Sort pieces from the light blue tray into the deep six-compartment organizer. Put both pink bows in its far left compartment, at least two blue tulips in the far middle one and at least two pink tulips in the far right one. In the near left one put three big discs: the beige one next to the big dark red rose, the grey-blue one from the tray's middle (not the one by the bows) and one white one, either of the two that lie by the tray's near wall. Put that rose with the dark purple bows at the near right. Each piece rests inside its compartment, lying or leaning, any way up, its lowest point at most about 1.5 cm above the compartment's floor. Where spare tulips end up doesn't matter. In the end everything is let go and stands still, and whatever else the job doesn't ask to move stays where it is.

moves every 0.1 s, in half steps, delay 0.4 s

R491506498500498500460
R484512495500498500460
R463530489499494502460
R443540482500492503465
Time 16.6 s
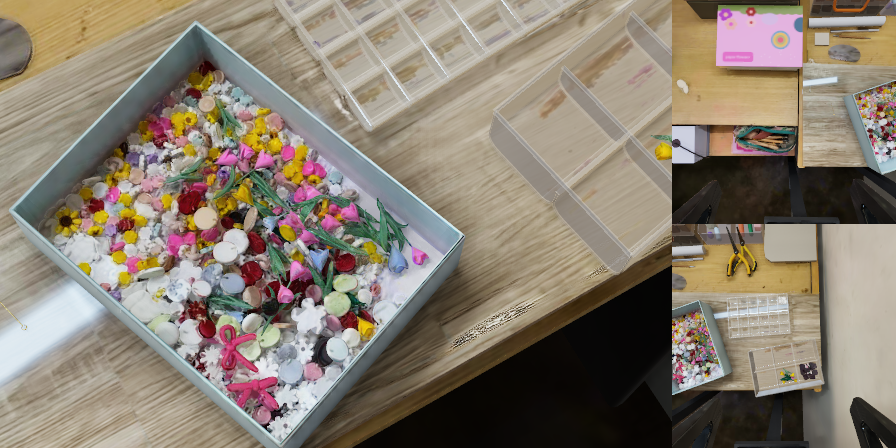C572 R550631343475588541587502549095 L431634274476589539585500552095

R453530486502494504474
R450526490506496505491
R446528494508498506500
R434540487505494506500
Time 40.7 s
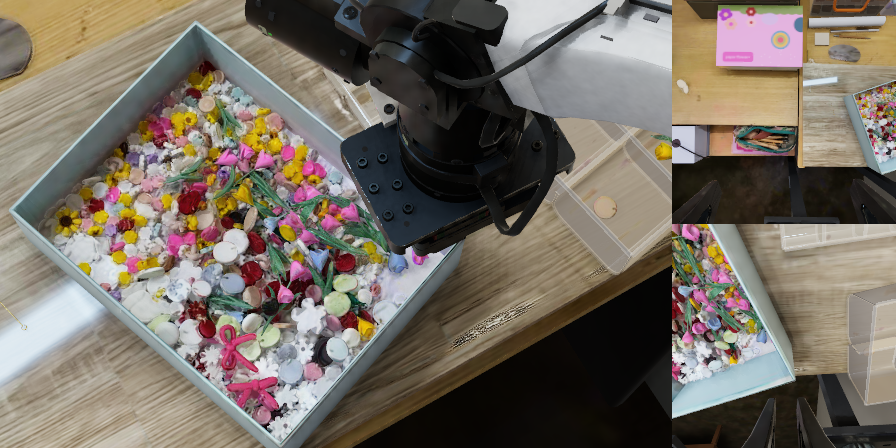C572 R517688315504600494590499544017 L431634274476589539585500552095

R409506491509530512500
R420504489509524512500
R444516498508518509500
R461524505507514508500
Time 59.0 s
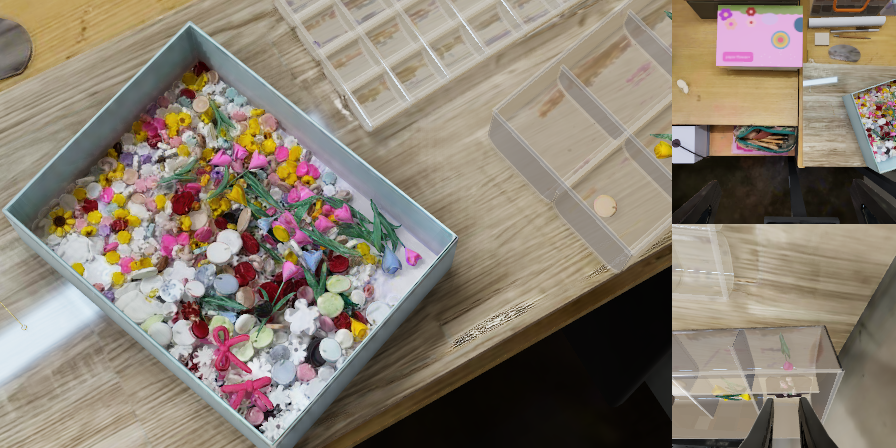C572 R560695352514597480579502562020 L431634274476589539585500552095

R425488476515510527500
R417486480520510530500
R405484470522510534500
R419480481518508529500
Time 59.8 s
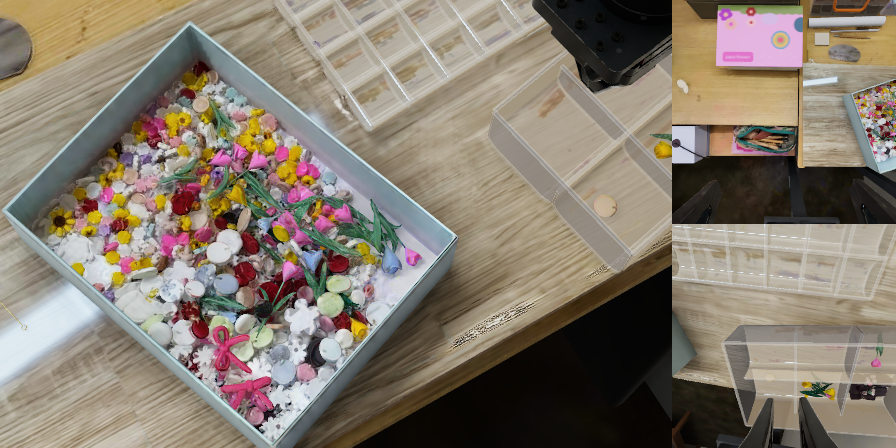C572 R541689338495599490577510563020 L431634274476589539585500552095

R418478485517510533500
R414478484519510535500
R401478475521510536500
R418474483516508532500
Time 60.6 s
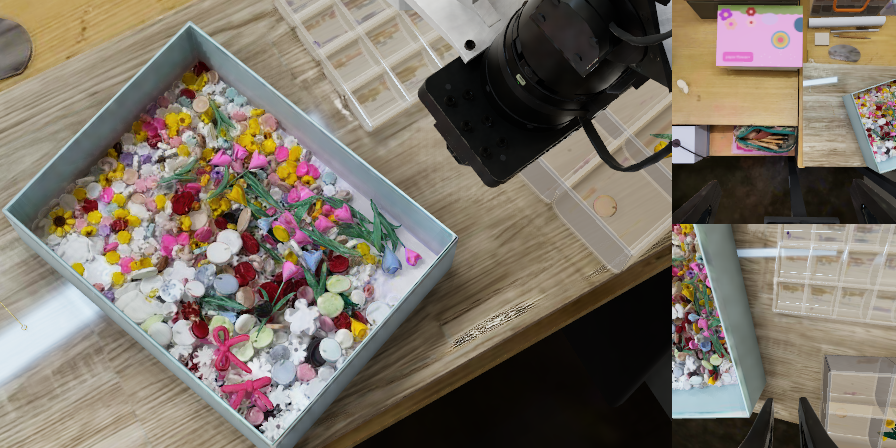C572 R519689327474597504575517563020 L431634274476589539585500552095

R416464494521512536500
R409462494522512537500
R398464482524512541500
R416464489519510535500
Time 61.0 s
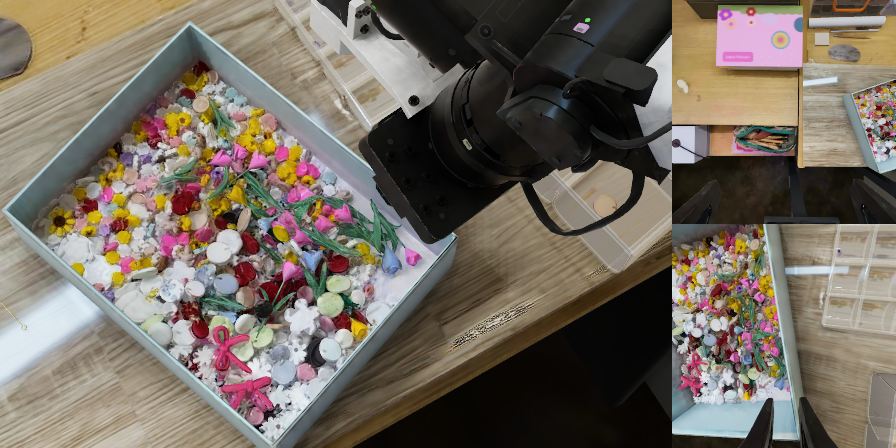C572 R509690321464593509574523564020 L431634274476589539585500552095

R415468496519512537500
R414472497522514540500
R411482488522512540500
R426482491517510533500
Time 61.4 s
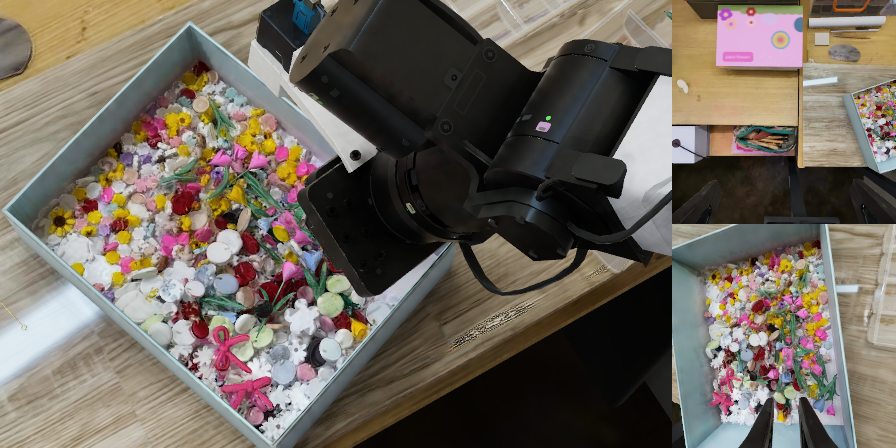C572 R499690316455588515571526565020 L431634274476589539585500552095

R443486509513512530500
R455490516509510524500
R463500512507508520500
R466502505505506516500
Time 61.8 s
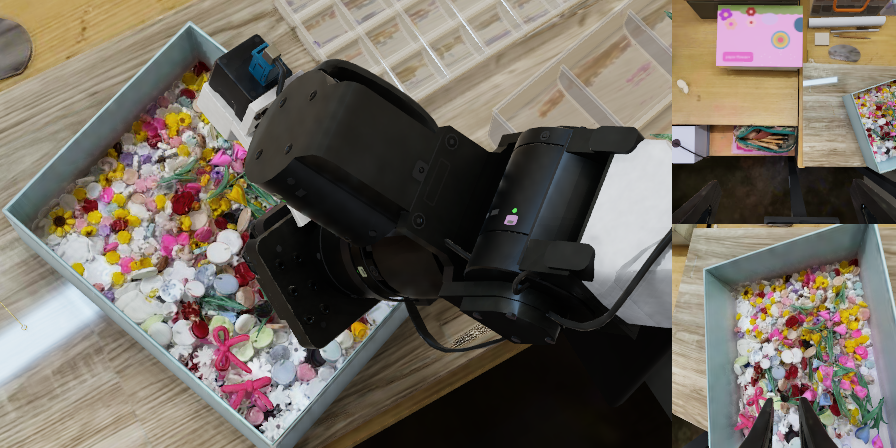C572 R491692312446582522569528566020 L431634274476589539585500552095

R468496503505504516500
R468490503507504518500
R471490505505504516500
R474492505505504516500
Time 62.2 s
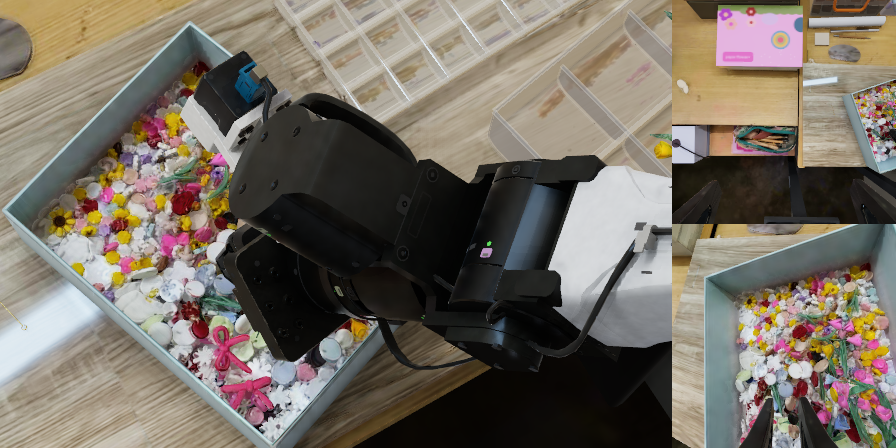C572 R487695312444579525570530565020 L431634274476589539585500552095

R474494505503504515500
R475492503505504514500
R475484503505504514500
R475478503505502514500
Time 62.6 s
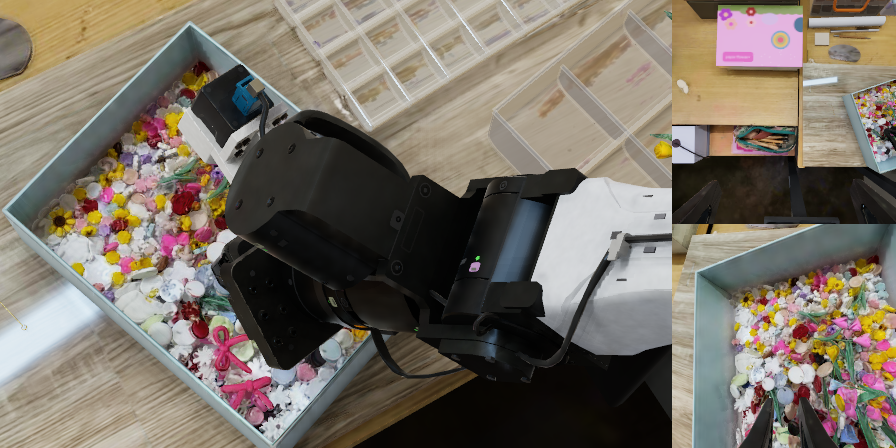C572 R486698312443578526570530565020 L431634274476589539585500552095

R478476503505502514500
R478478503505502514500
R478478503505502514500
R479478504505502514500
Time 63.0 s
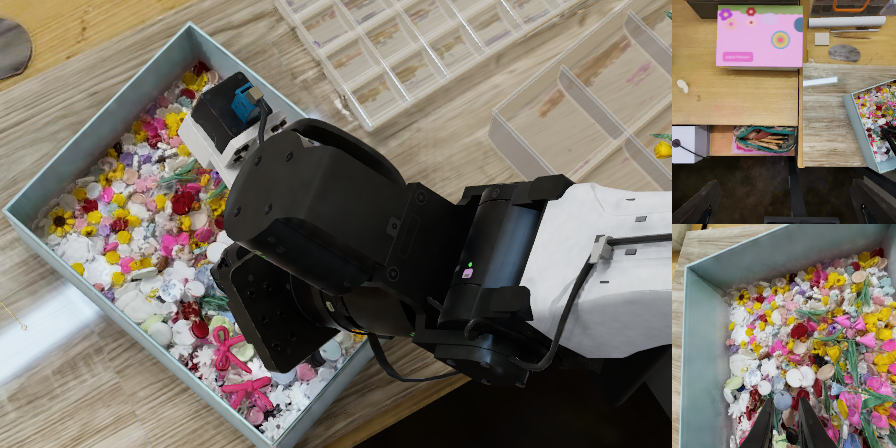C572 R486700312443578526570530564020 L431634274476589539585500552095

R480478503503502512500
R480478503503502512500
R480478503503504512500
R480478503503502512500
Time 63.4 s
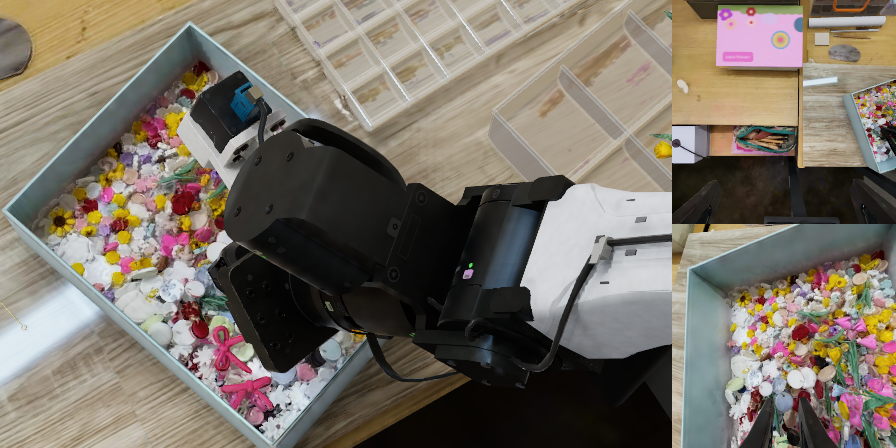C572 R486700312442577526570530564020 L431634274476589539585500552095

R480478503503502512500
R480478503503502512500
R480478503503502512500
R480478503503502512500
R480480503504502511500
R484484501503502510500
R490488500502502507500
R494492501
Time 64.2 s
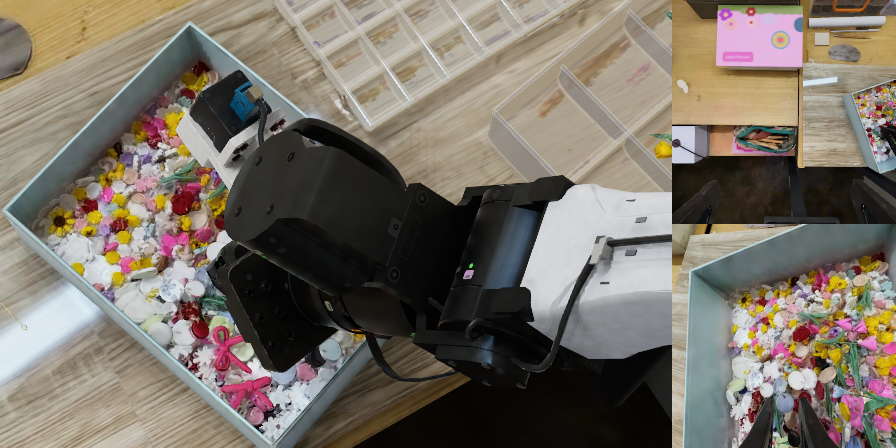C572 R485699313442577526570531564020 L431634274476589539585500552095

R497494500
R497494500
R497494500
R497494500
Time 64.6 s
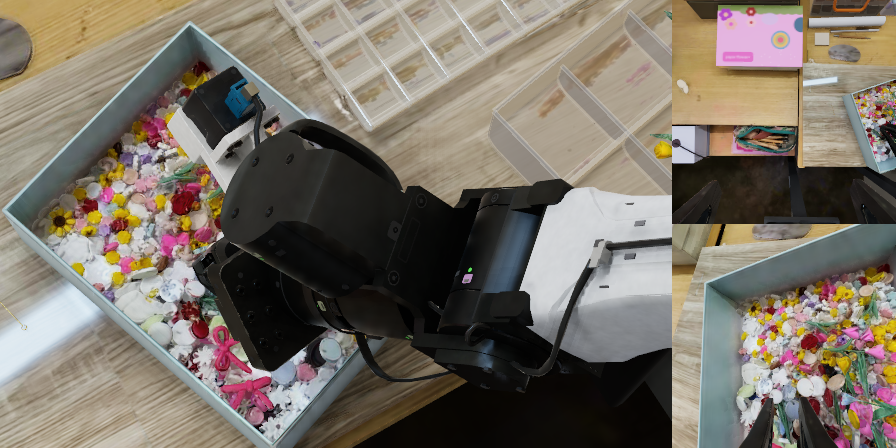C572 R484698313439574527569533564020 L431634274476589539585500552095

R497494500
R497494500
R499494502
R499496502
R499496502
R500500500500500500500
R503506500500500497500
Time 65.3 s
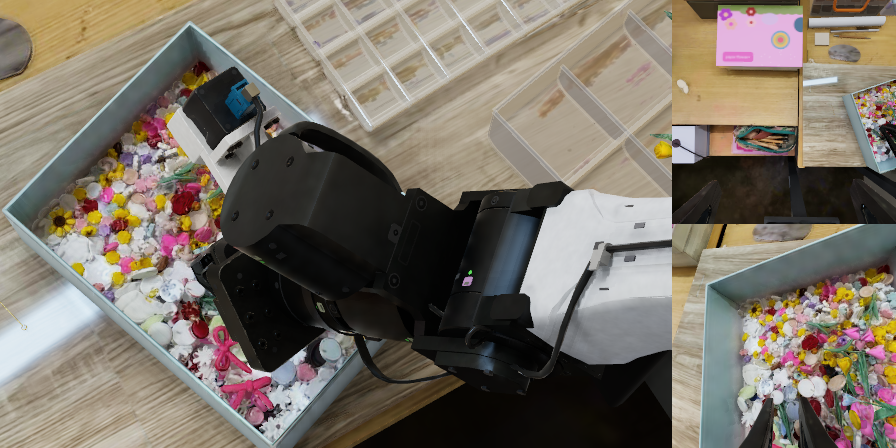C572 R483698313439574528569533564020 L431634274476589539585500552095

R503512500
R504518498498500493500
R504520498498500493500
R504522498498500493500
R504522498498500493500
R504518498498500493500
R504514498
R501508498
R501508498
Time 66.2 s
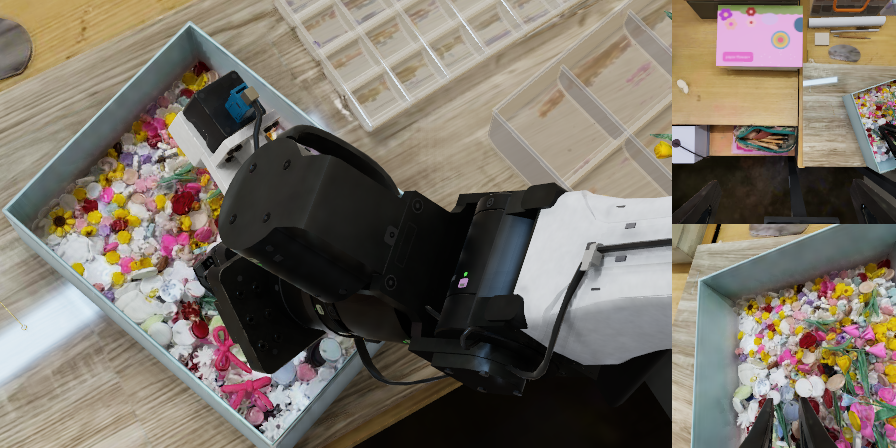C572 R484700313440575528570532564020 L431634274476589539585500552095

R501508498
R501508498
R503508500
R503508500
R502506501
R502506501
R503506500
R502506501
R502506501
R502506501
R502504501
R500504500
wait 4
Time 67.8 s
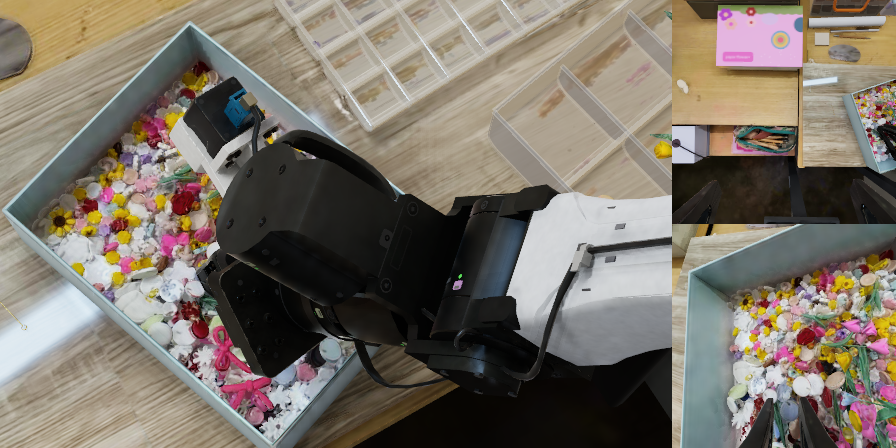C572 R484701312441576527570532564020 L431634274476589539585500552095

hold
hold
R497496500
R499498502
hold
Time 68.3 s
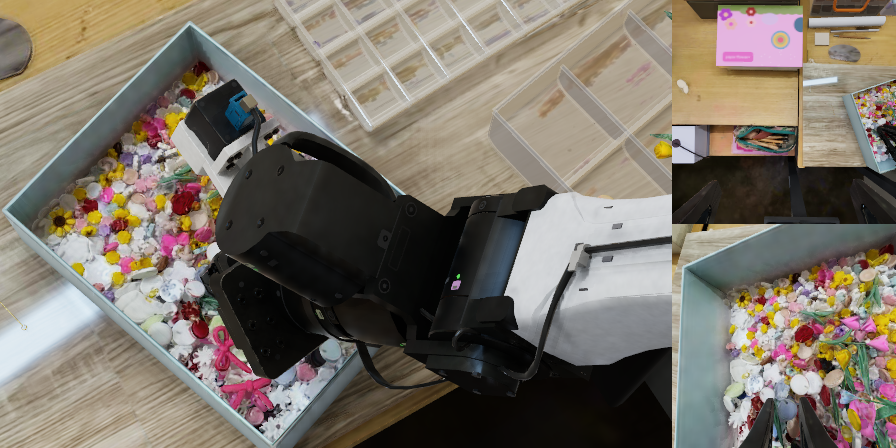C572 R485702312442577527571531564020 L431634274476589539585500552095

hold
R500504500
R502508501
R503512500500500497500
R503512500
R503510500
R503508500498500499500
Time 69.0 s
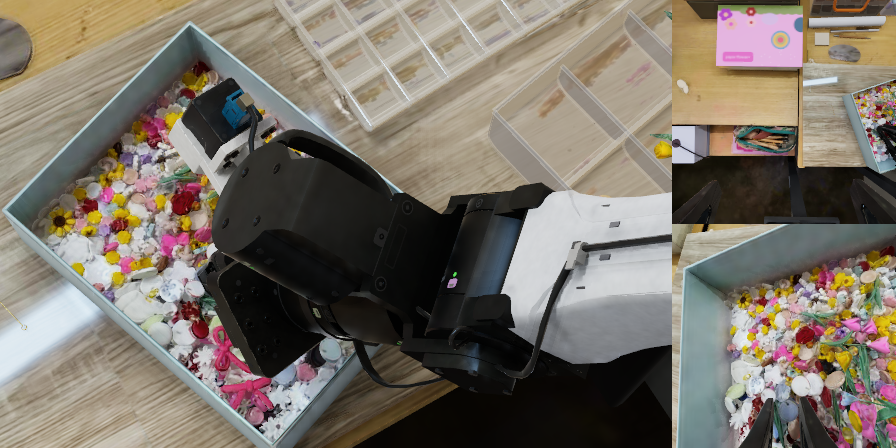C572 R484702312442577527571531564020 L431634274476589539585500552095

R500506500
R500504500
R500504500
hold
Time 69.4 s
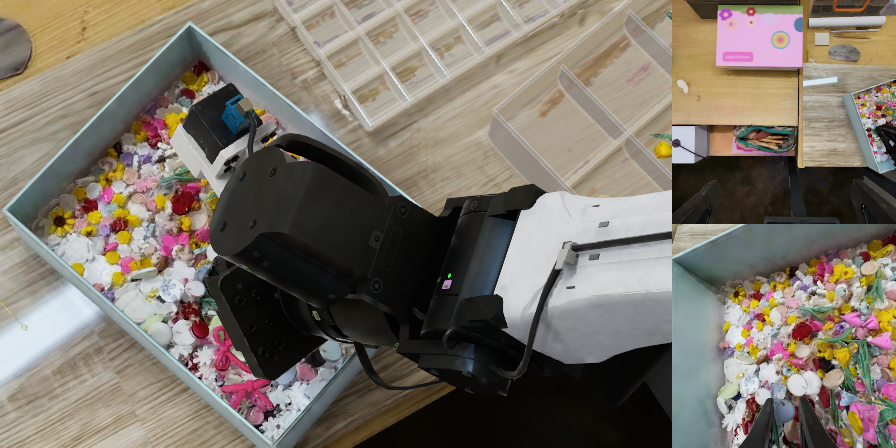C572 R485703312444578526571530563020 L431634274476589539585500552095

hold
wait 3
R503504500
R503504500
R502502497
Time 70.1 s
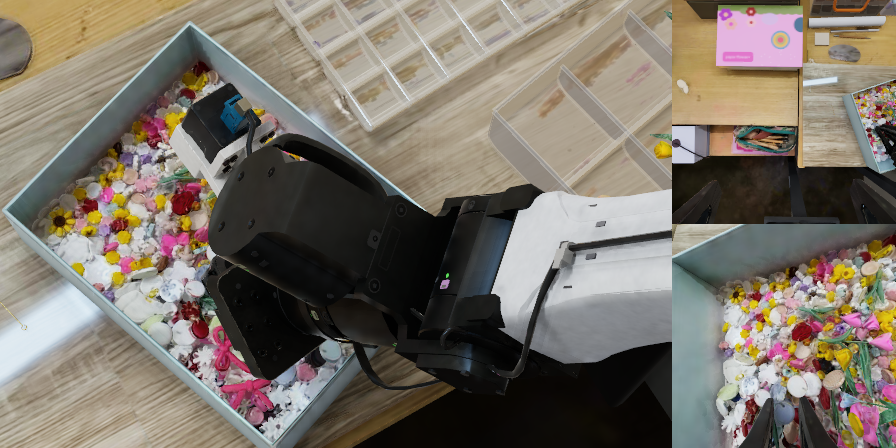C572 R485704312444578526571530563020 L431634274476589539585500552095

R502502497
R502502497
R502502497
R502502497
R502502497
R504502498
R504502498
R502502497
R502502497
R502502497
R504502498
R504502498
R502502497
R502502497
R502504497
R504506498
R504506498
R502506497
R504504495
R504506495
R504506498
R504504498
R504504498
R504506495
R504504495
R502504497
R504506498
R504504498
R504506498
R502504497
R504506495
R504506495
R504504498
R504504498
R504506498
R504504495
R504504495
R504504495
R504506498
R504506498
R504504498
R504504495498498499495
R502504497498500499495
R504504495498498499495
R504506498498500499495
R504504498498500499495
R504504495498498499495
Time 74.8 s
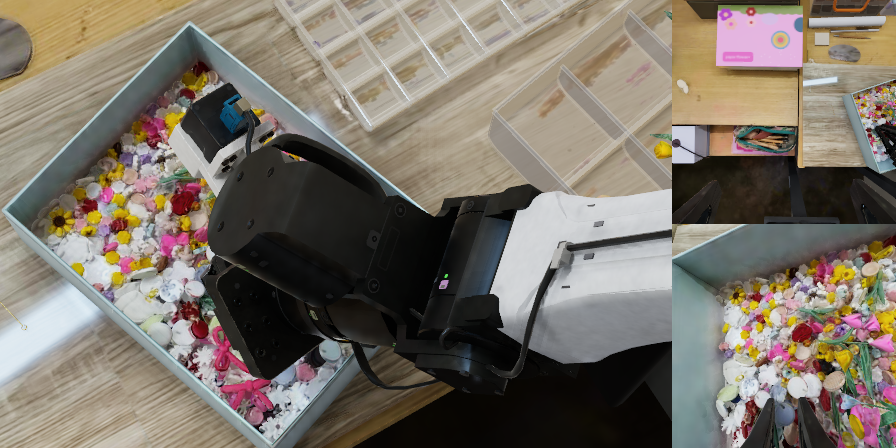C572 R484704312443578527571530563017 L431634274476589539585500552095

R502504497501498498495
R504506498501498498495
R504504498501498498509
R504504498
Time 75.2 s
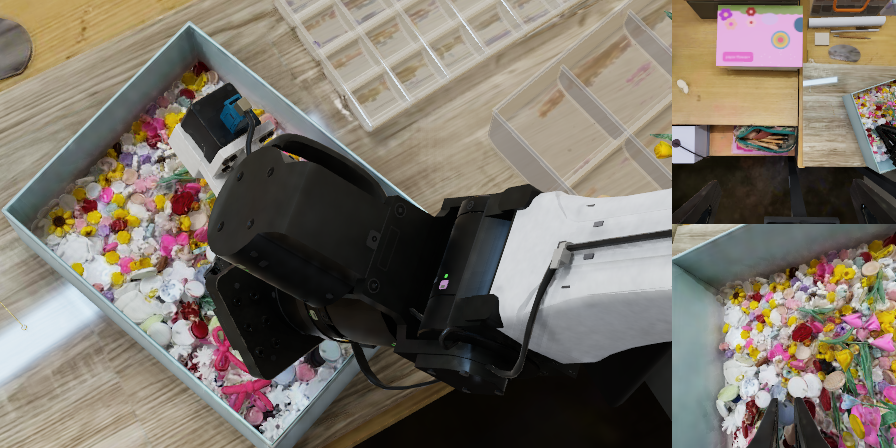C572 R484704312443578526571530563013 L431634274476589539585500552095

R504506498
R504504498
R504504498
R504506498
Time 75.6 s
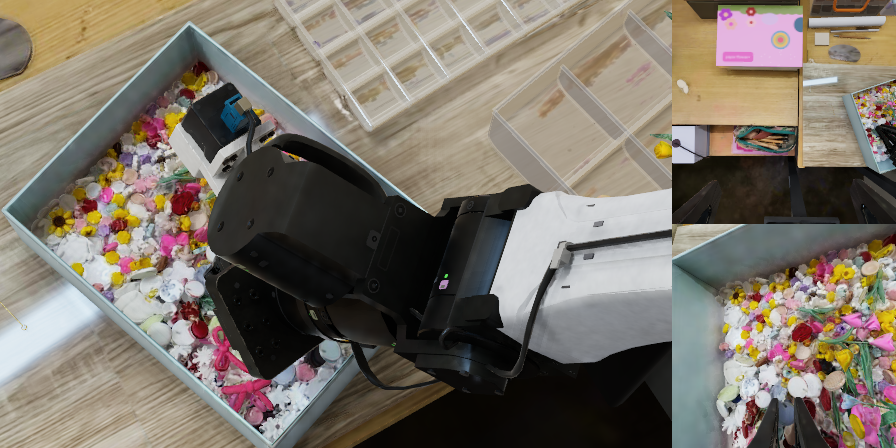C572 R484704312443578526571531563013 L431634274476589539585500552095

R504504498
R506504499
R506506499
R504504498
R504504498
R504504498
R504504498
R504504498
R504504498
R506504499
R504504498
R500492500502498501500
R499480502504500505500
R496470502504498508500
R493460502504498511500
R493458502504498511500
R489458504506500512500
R492466504504500511500
R493476502502500507500
R495476504502500507500
R493476502502500507500
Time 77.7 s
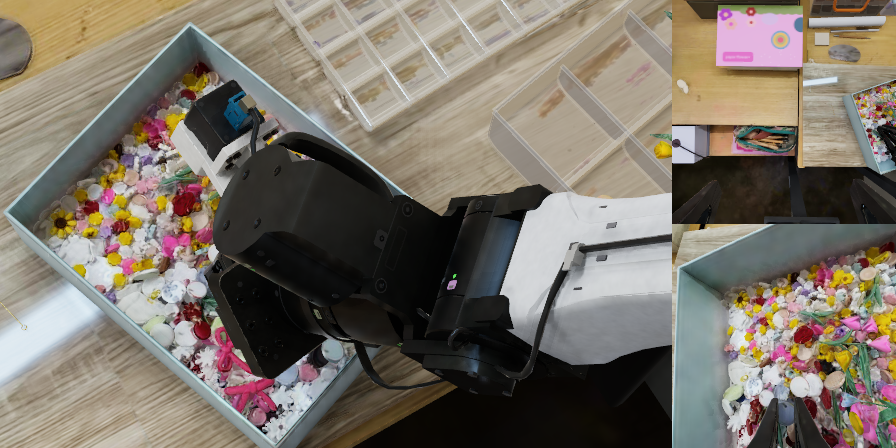C572 R484702312442577527571531563013 L431634274476589539585500552095

R493476502502500507500
R493476502502500507500
R493476502502500507500
R493476502502500507500
R493478502502500507500
R496486502
R499494502
hold
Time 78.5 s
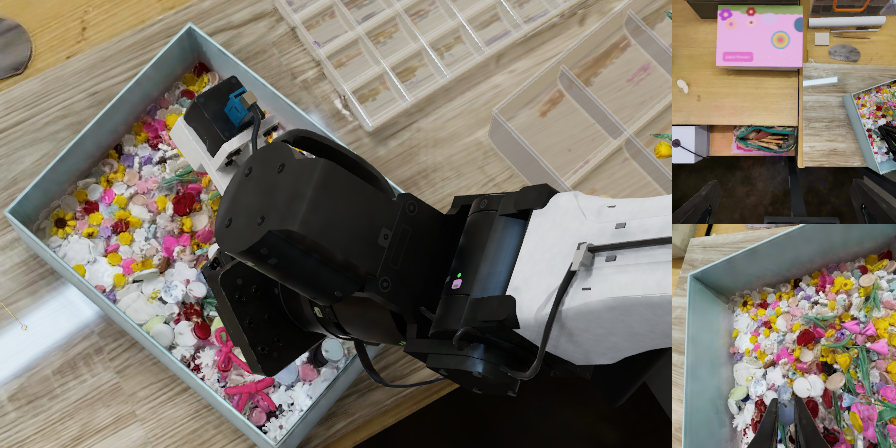C572 R484700312441576527570532563013 L431634274476589539585500552095

hold
R499488502
R499476502
R503446502
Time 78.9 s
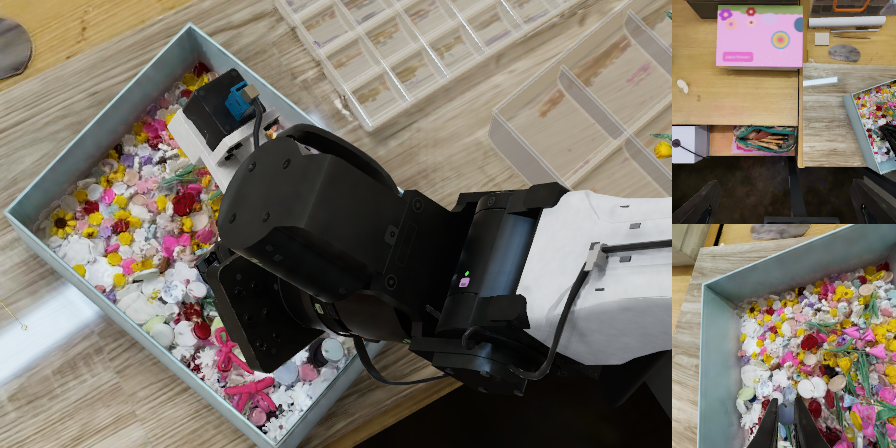C572 R484698313439574528570533564013 L431634274476589539585500552095

R508422503
R533424510494498488500
R559444512488496476500
R566482510486496469500
R583510503482496461500
R592522498479492459500
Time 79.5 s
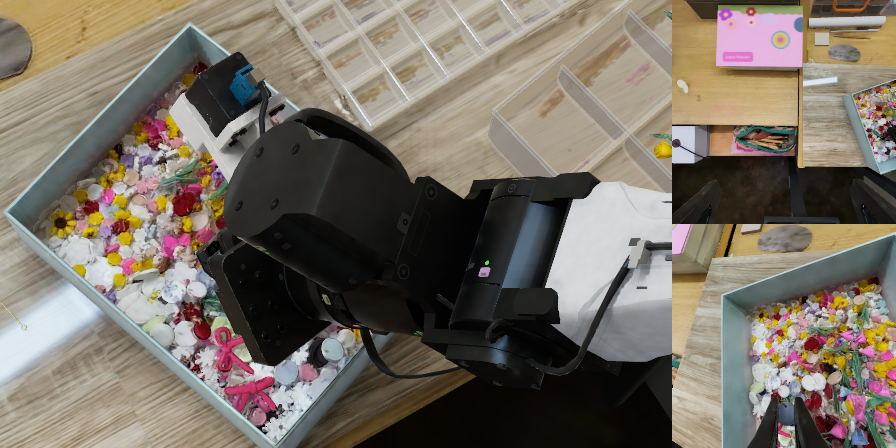C572 R484690312438573528569534564013 L431634274476589539585500552095

R592514502479494461500
R594504506479494464500
R593500503479492464500
R590502501478490466500
